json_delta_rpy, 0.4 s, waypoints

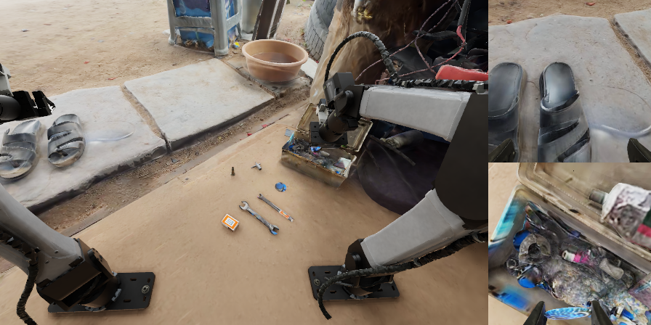R 362 -265 102, 41 -4 -91, -8 -100 0, 37. L 423 565 173, 78 20 -59, 30 -95 8, 93. Camera -93 8 541, 65 -7 -75, -4 -100 5

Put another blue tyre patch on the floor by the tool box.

{"right": {"position": {"x": -74.4, "y": 43.1, "z": -13.6}, "rotation": {"roll": 0.7, "pitch": 18.4, "yaw": 22.8}, "grip": 0.37}, "left": {"position": {"x": 0.1, "y": -0.1, "z": -0.1}}}
